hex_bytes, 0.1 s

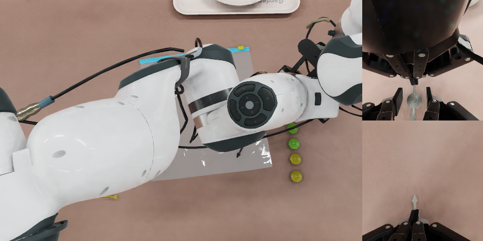R 292 819 390, 0 100 0, 61 0 -79, 2. L 267 819 371, 53 75 40, 61 0 -79, 40. Camera 865, -2 94 35, 100 2 0

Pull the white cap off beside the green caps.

800800800800800800FFF8008008008008008008E7
